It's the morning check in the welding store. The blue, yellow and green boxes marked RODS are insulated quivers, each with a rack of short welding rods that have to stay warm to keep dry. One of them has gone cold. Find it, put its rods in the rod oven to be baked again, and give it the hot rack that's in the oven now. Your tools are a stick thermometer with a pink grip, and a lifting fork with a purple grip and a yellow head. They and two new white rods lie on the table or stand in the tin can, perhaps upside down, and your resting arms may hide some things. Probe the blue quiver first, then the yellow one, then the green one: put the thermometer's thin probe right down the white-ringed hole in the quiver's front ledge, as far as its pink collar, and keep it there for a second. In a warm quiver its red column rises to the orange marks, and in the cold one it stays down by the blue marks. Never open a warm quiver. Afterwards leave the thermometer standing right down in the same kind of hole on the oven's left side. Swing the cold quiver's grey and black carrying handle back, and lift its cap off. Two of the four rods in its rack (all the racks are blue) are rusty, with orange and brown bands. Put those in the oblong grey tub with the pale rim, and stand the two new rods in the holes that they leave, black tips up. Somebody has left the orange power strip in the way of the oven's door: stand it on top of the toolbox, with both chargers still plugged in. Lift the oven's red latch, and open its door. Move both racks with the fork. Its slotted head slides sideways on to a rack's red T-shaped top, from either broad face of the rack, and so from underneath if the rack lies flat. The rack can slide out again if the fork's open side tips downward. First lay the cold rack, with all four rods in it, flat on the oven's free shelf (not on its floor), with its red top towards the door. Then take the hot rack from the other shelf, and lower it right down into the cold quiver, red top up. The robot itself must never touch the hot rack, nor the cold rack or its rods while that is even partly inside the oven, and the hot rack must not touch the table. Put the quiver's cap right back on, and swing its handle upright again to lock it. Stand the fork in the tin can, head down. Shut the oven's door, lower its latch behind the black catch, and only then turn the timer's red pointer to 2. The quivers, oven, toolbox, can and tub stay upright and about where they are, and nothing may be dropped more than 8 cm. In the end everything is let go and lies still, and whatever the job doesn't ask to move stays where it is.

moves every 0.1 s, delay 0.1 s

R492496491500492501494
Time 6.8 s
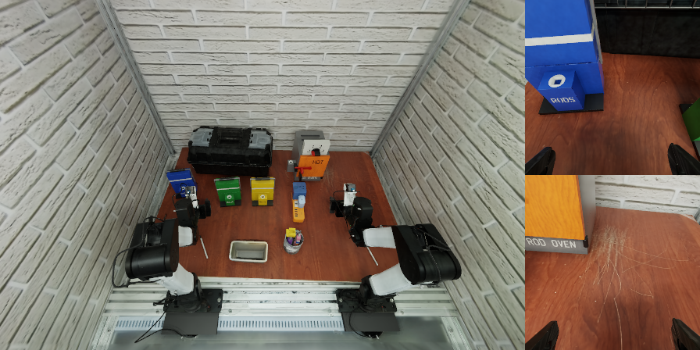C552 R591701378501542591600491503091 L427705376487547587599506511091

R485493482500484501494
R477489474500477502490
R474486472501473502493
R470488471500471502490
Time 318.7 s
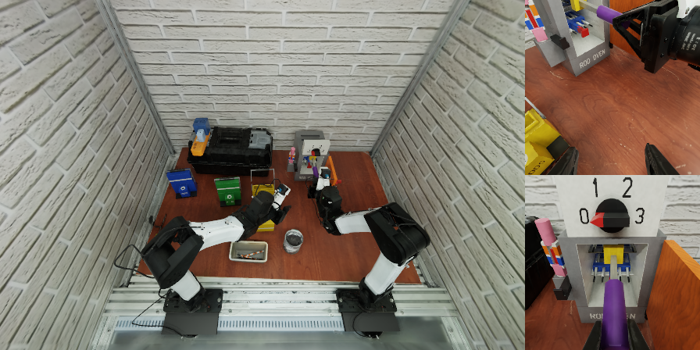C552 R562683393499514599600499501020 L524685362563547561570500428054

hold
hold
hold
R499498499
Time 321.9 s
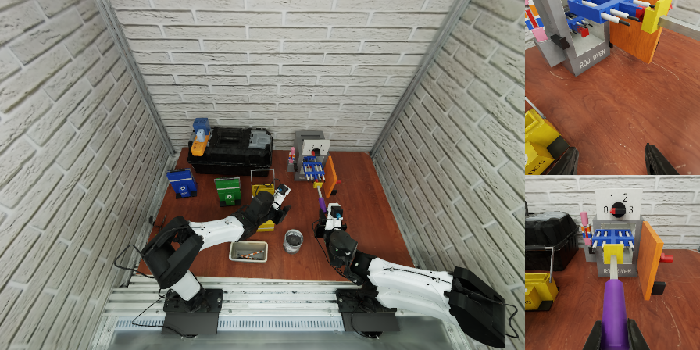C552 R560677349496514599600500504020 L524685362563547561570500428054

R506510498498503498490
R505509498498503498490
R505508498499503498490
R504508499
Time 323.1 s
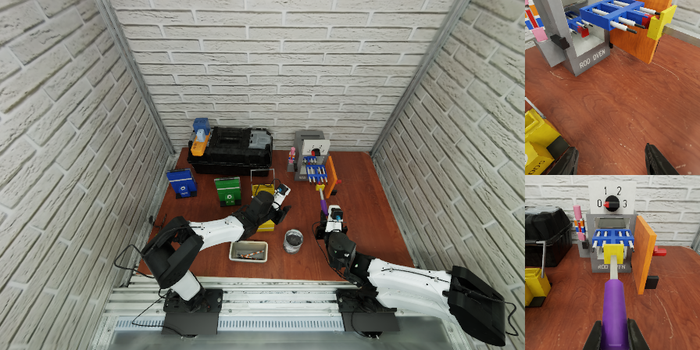C552 R561679348500515599600498500020 L524685362563547561570500428054

hold
hold
R500483494499499497490 L504490507507501499500
R500465488499498494490 L509480513515502498500
R501451485499498493490 L512473517520503497500
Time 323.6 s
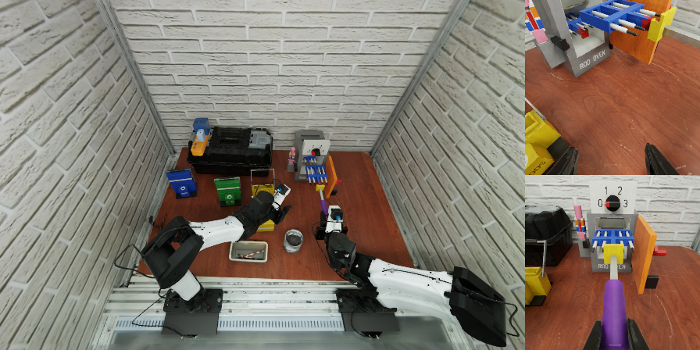C552 R561678347499516599600497502020 L525685363564546562569501428054

R504448486498500492490 L513470519522503496500
R507468489495501488490 L511470517520502496500
R510477490493502486490 L511467518521501496500
R511476490492503487490 L511464520522501496500
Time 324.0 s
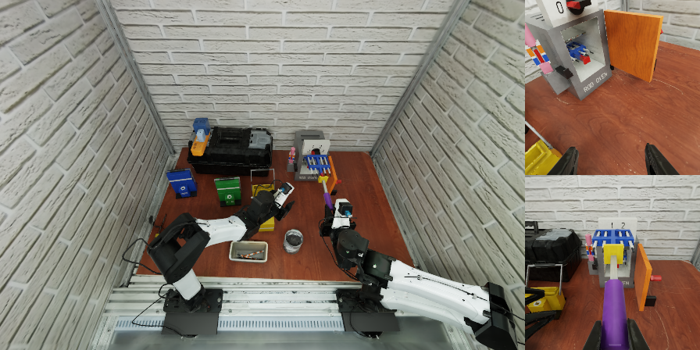C552 R560659343497514599600496504020 L528680367568532566566513426054

R511472491494503491490 L510465519521501496500
R515466491494505496490 L510464520521501496500
R519467492494507498490 L509464519522502496500
R519471493494508498490 L509466518520502496500
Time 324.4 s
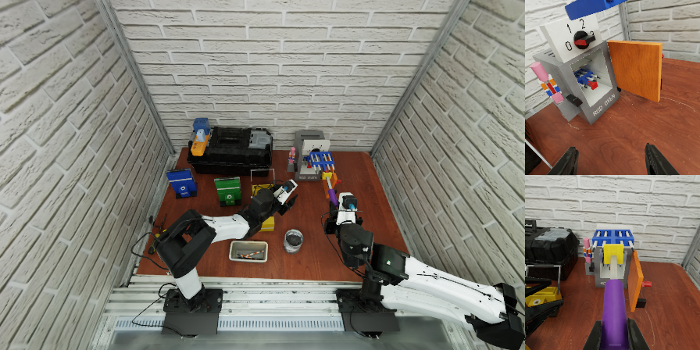C552 R561649341499517598600495502020 L531674371569520569565523428054

R523470493494508499490 L509466517521502496500
R526473493493507499490 L511465516522503496500
R527476493493506499490 L511467514520503496500
R531475492494506500490 L511466514521503496496
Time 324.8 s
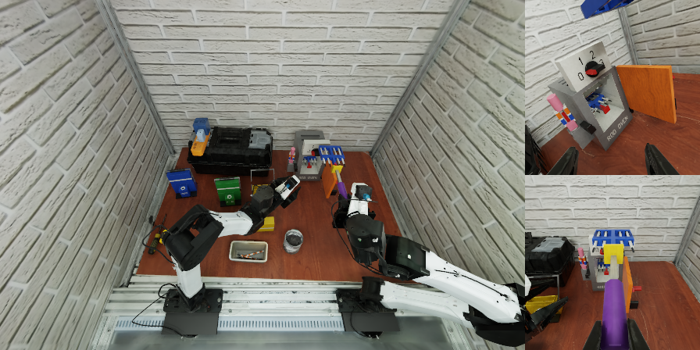C552 R565637339503521598600500497020 L534667376570506571565534432054

R534475493494505500490 L511465514522503496500
R533478493494504500490 L510467513520503496500
R533477494494502501490 L509468512520503496500
R533477494494500501490 L509468512521503497500
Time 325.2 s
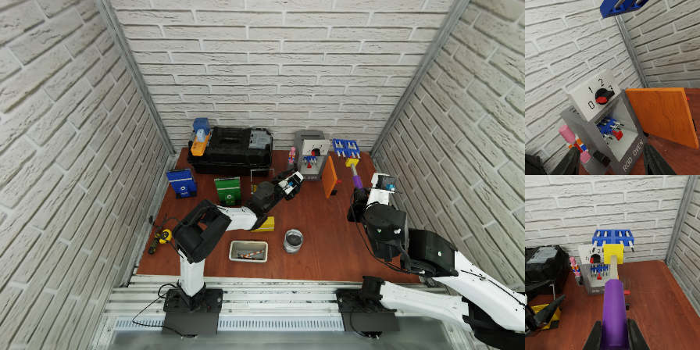C552 R573626338507524597600505492020 L537660381572492569565544438051

R530479494494499501490 L509470511519503497500
R529477496495497500490 L509471512520503497500
R527476498494494499490 L509471511520504497500
R522479500495493498490 L509474511519503498500
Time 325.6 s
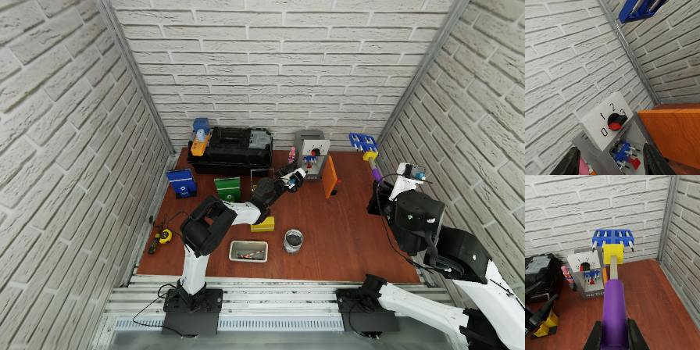C552 R585618338511527596598511486020 L540653385573478564565552444051

R509481511494487498490 L509473511520503498500
R495485525492481498490 L511471512522503498500
R487492525492481498490 L509476510518503498500
R474498530492479499490 L508478510518503499500
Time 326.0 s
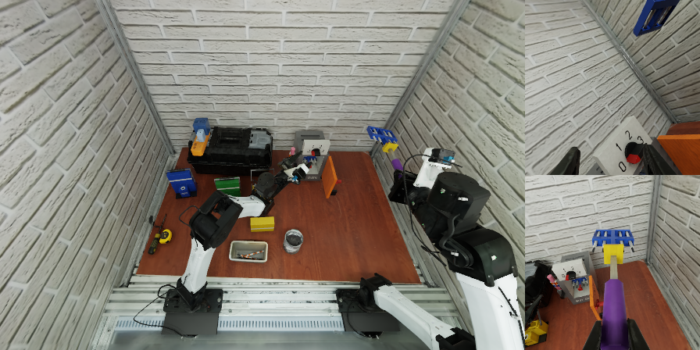C552 R596611343514531594598510482020 L543645389574463557565560454051

R465501528494479500490 L508480510518503499500
R471496525496484501490 L508481510517503499500
R475493526498488501490 L509481511517502499495
R475491528499490501490 L509482512517503500495
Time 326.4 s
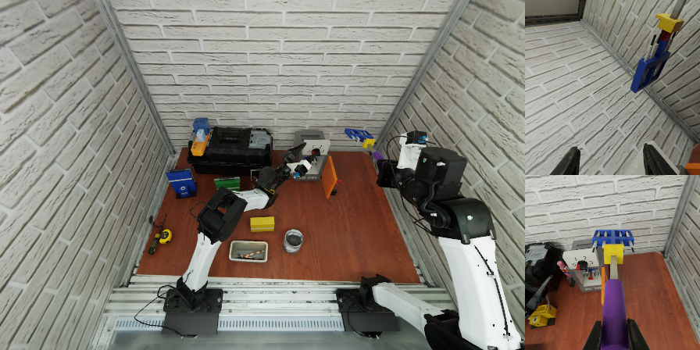C552 R588615356500543590599509496020 L546637392574451545566566464049

R477491525500491501490 L510483511516502500500
R475492528499492501490 L513483513513502500500
R475492530499492501490 L518483514511502501500
R477489527500493501490 L520486514508502501500
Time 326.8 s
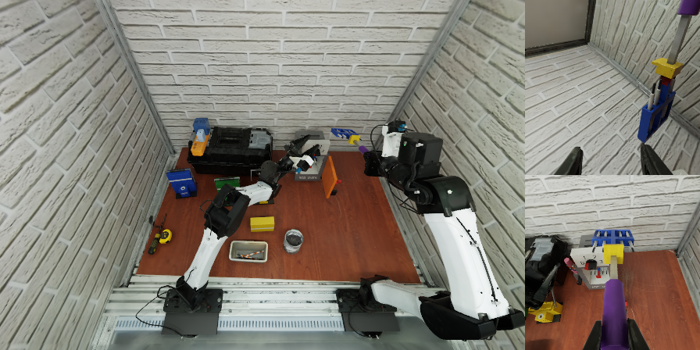C552 R582617365495548587600509501020 L549629395573442535567569474046

R478492528499493501490 L516497512502501503500
R476494528499493501490 L511509510498500505500
R478493525499494502490 L509516510495500506500
R476497526498493502490 L508515509495500505500
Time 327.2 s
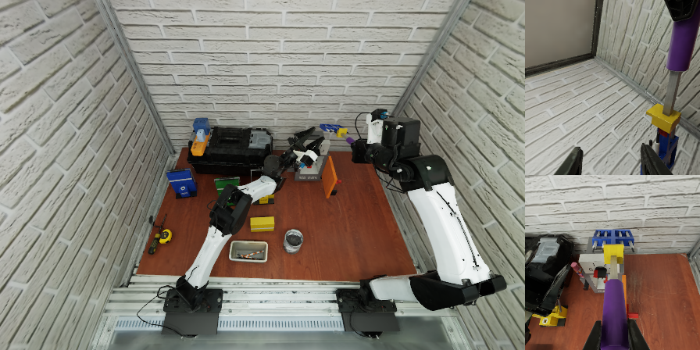C552 R575618376491552585599508506020 L551623396572437529569570480046

R477497525498494502490 L508514509495500504500
R477496524498494502490 L507514508495500504500
R483496514498495502490 L506512508496500503500
R486496510498495502490 L504508505497500502500
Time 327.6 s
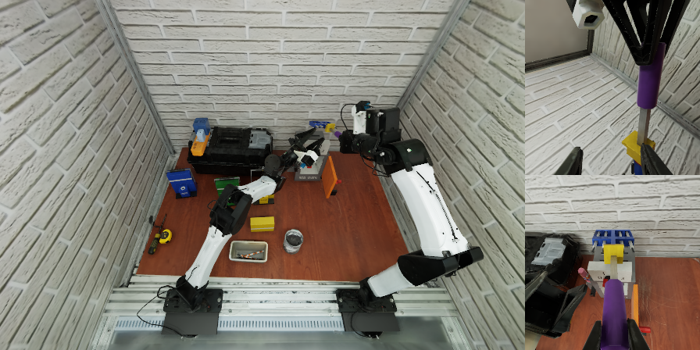C552 R568620386487554583599509509020 L552626398574440531567571478046

R489496507498496502490 L502502502
R488494508499496502490
R488497507498496502490 L499496499
R489498505498496501490 L498496499
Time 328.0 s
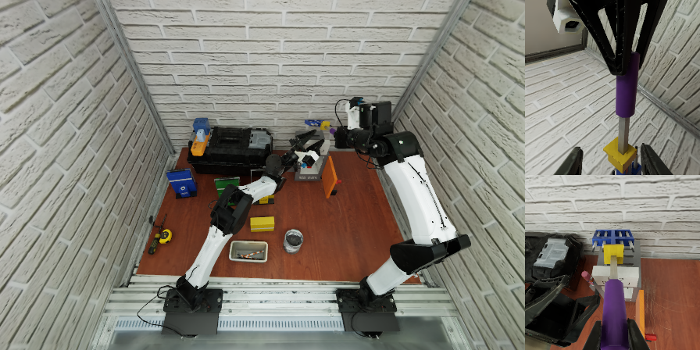C552 R566620390486556582599509511020 L553628399575443532565572476046

R491498503498496501490 L498496499
R491497502499496502490 L499497499
R491496502499496502490 L499497498
R491496503499496502490 L499497499
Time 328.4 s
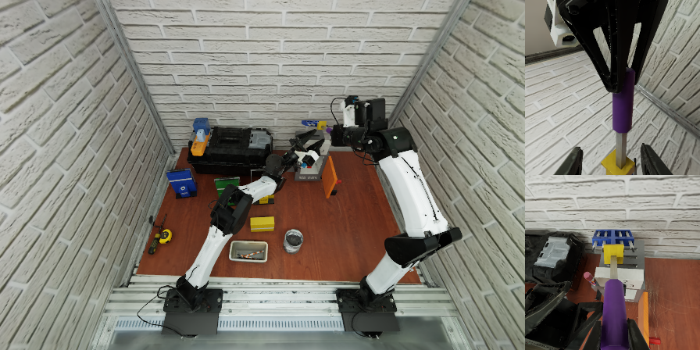C552 R564621393485558580599509512020 L553628399575442532565572476046

R492495502499497502490 L499498499
R494496499499497501490 L499498499
R495496497499497501490 L499498499
R497495496500497501490 L499498499
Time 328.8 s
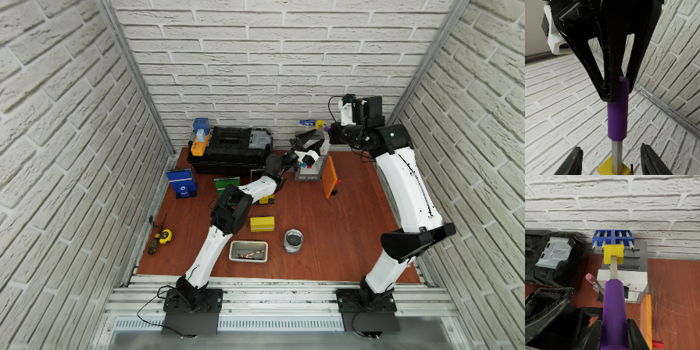C552 R562621394484558580599509513020 L553628399575442532565572476046

R497495496500497502490 L499498499
R497495496500497502490 L499498499
R497495497 L499498499
R499496498
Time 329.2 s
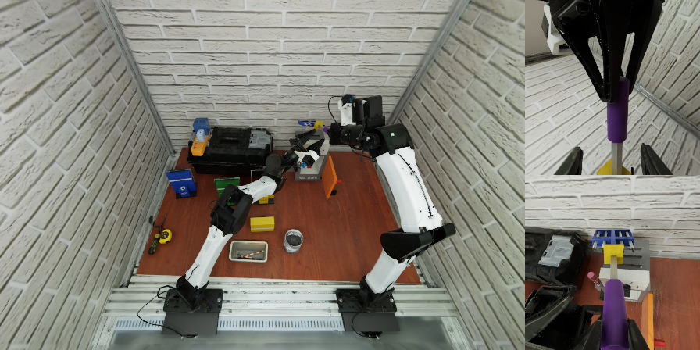C552 R562621394482559579598510514020 L553627399575442532566572476046

R500498499
hold
hold
hold
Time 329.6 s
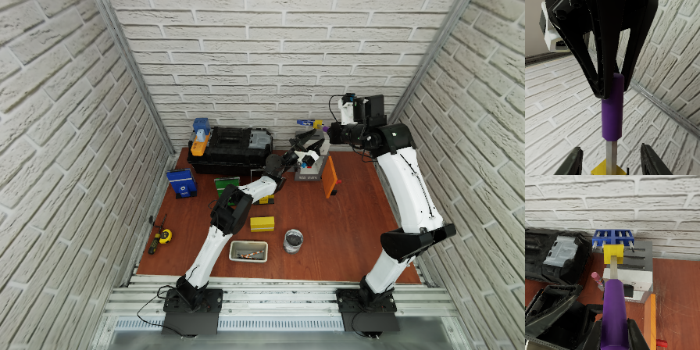C552 R561620393481558579598512516020 L553627399575442532566572477046

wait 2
L505496502
L510492505500499500500
L509493505
L508503507498499502500
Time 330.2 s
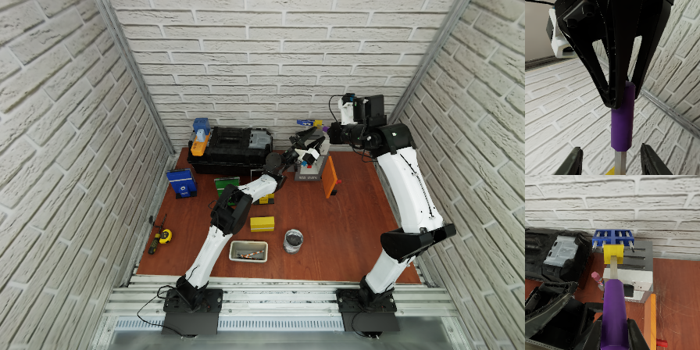C552 R561620393480558579598512516020 L553623399573439530567571479046

L509517508495499504500
L509519508495499504500
L508518507496499503500
L508517507496499503500
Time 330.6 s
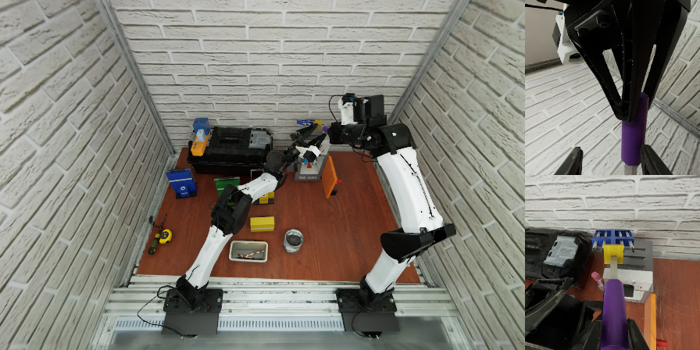C552 R561620393480558579598512516020 L553621399573439530567571479046

L507515506497499503500
L504511505498499502500
L506499505
L509490504
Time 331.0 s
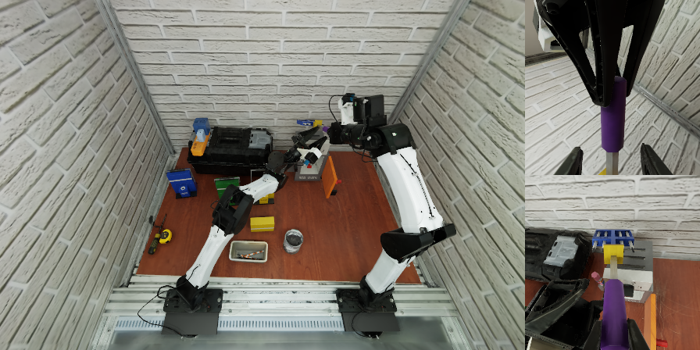C552 R561620393480558579598512516020 L556626400575443532565572477046

L512484505
L514484504
L510490504
L506498504
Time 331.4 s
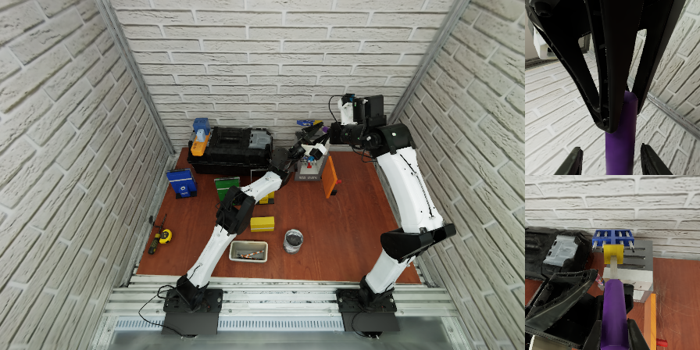C552 R561620393481559579598512516020 L559621401574441532566572478046

L502502503
L500502503
L499499501500500500460
L499498500500500499460
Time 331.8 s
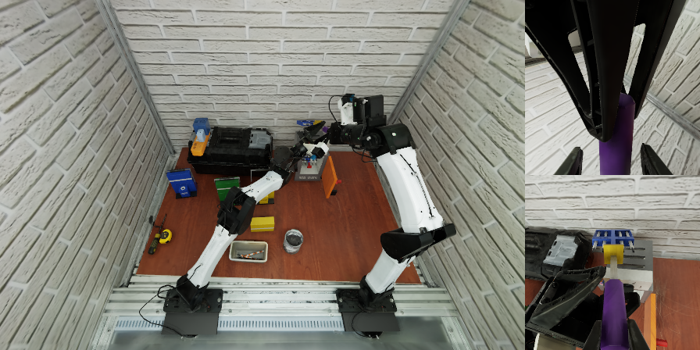C552 R561620393481559579598511516020 L560622402575442533565572477036

L499498500500500499474
L498497500500500499481
L498497500500500499481
L498497500500500499481
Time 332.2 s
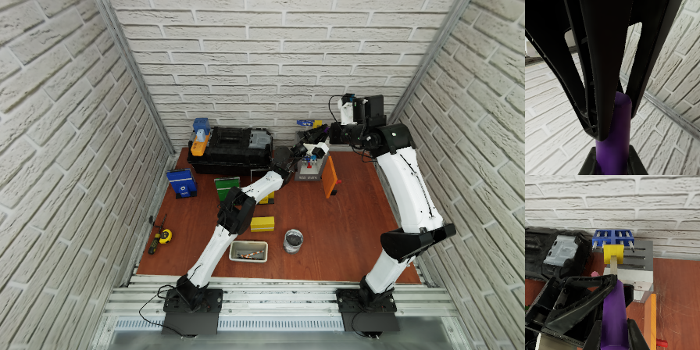C552 R561620393480558579598512516020 L561622402575443533565572477020

L498497500
L498497500
L498497500
L499497500
L499497499
L499498499
L499498500
L499498500
L499498499
L499498499
L499498499
L499498500
L499498500
R500500500500500500528 L499498500
R500500500500500500528 L499498499
R500500500500500500523 L499498499
R500503499 L500499498
R500505499 L500499497504499501490
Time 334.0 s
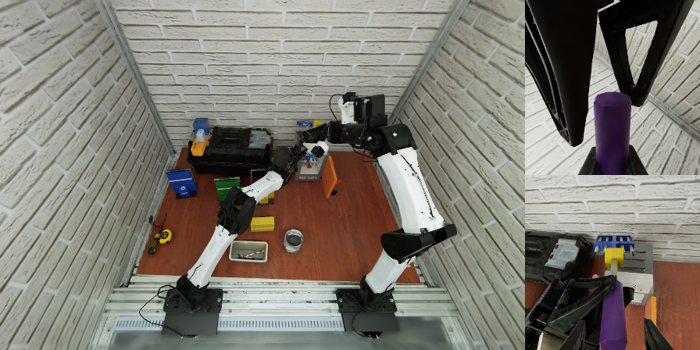C552 R561619394480557580598512516046 L560622403574442534566570474020

R500505499 L501499497504499501490
R501505499 L501499497503499501490
R500505499 L500499497503500501490
R503497487 L500499498
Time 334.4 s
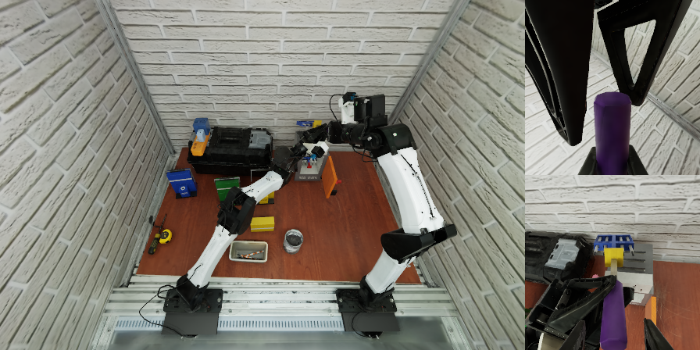C552 R561619394480557580598512516046 L560622403574442534566571476020

R506488475 L500499497
R509480464 L501498497
R508479470 L501499498
R508487465 L500498499
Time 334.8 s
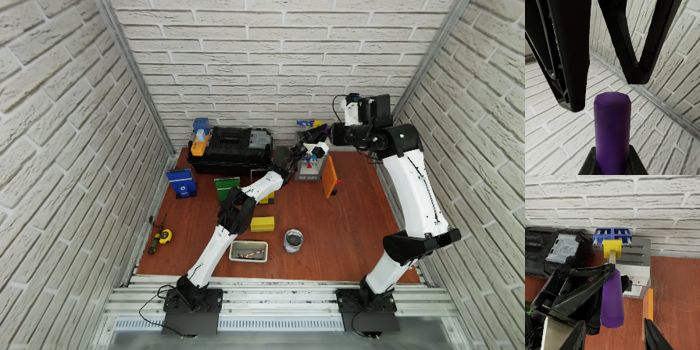C552 R563616388480558579598512516046 L561622403575443533566572476020

R507499461 L499498499
R507509457 L499498499
R504514460 L490491498495500498490
R502520465 L481483497490501497490
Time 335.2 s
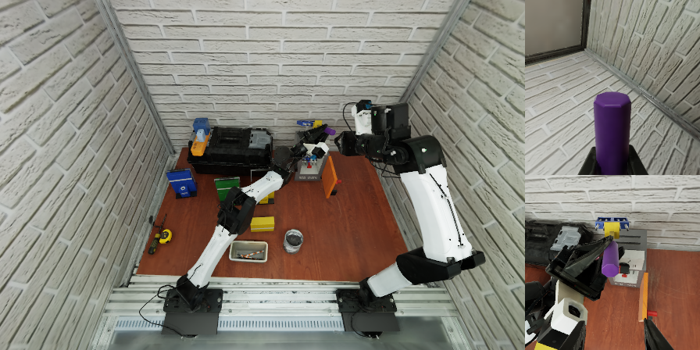C552 R566615374480559579598511517046 L561622402575442533565572476020

R500525469 L473476496485501496490
R497528478502502501500 L464459492484501493490
R496529483503503501500 L456445491485499490490
R495532487503503502500 L454444491485499490490
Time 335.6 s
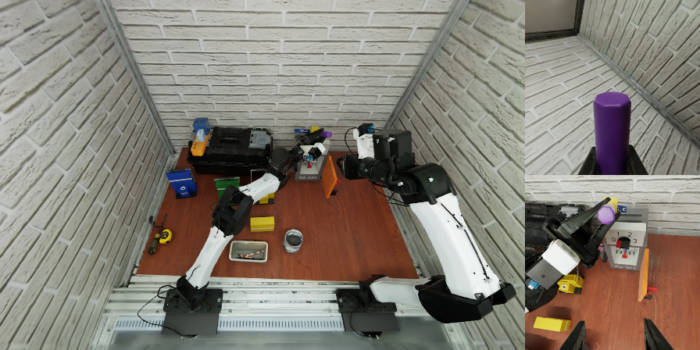C552 R566625361480561577598510517046 L557624402577449539564568464020

R496519495503503502500 L465458494489499492490
R495519498504503503500 L469475497486500494490
R493522499504503503500 L471490499483500495490
R491535495503502502500 L469498499479500496490
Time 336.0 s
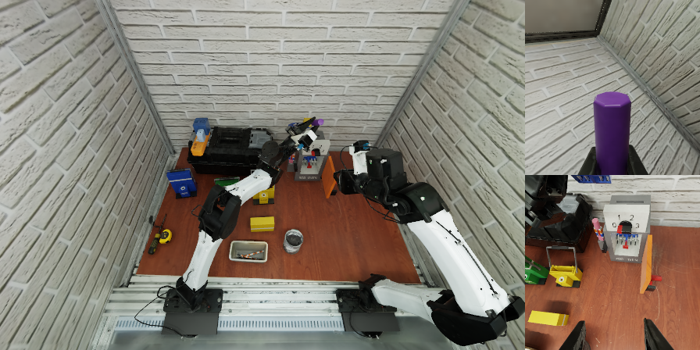C552 R565636356480560577598510517046 L547613399573448545569559458020

R493523498503502502500 L473492499484500496490
R493521501504503502500 L470486496486499494490
R492523502504503503500 L467485494486499493490
R491534499503503502500 L463490492483500494490
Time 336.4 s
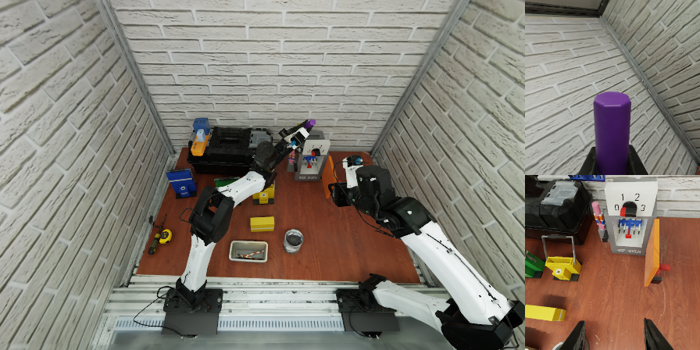C552 R563646353480560577598510517046 L541615400572454552569552450020

R493524501502503502500 L470489494487500495490
R493522503503503502500 L469491494486499494490
R492524504504503503500 L469496493485499494490
R490535501503503503500 L466504492482500495490
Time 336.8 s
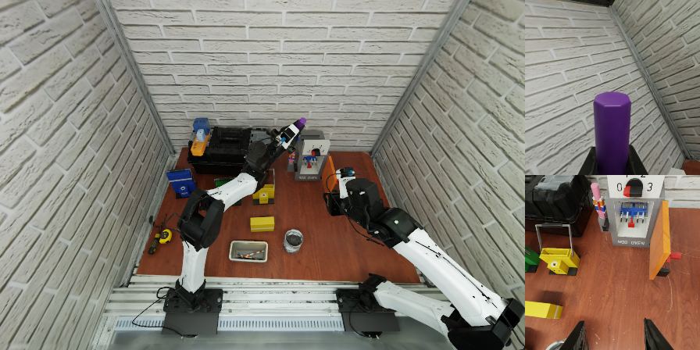C552 R561658351481560578598509517046 L533616399570459558571542443020

R492525502502502502500 L472499494486500495490
R491522504503503503500 L471500495486499495490
R490523506505503503500 L470504493485499495490
R488536504503502503500 L466511491482500495490
